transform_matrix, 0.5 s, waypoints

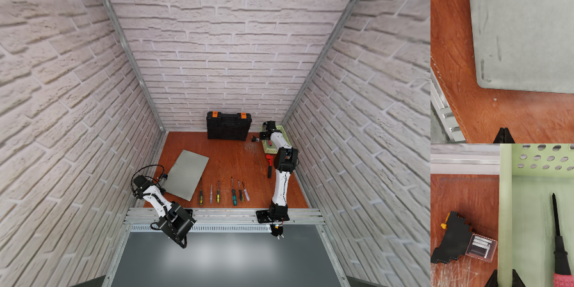R 606 -368 85, 59 -9 -80, -2 -100 10, 9. L 122 433 66, 25 15 -96, -33 -92 -23, 0. Camera -122 65 892, 62 0 -78, 0 -100 1
right matrix: 0.808 -0.021 0.588 0.606 0.039 -0.995 -0.090 -0.368 0.588 0.095 -0.804 0.085; gripper: 0.009
left matrix: 0.910 -0.330 0.252 0.122 -0.374 -0.915 0.151 0.433 0.181 -0.231 -0.956 0.066; gripper: 0.000

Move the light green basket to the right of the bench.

right matrix: 0.797 -0.005 0.604 0.610 0.043 -0.997 -0.065 -0.368 0.602 0.078 -0.794 0.067; gripper: 0.000
left matrix: 0.909 -0.330 0.253 0.122 -0.374 -0.915 0.151 0.433 0.182 -0.232 -0.956 0.066
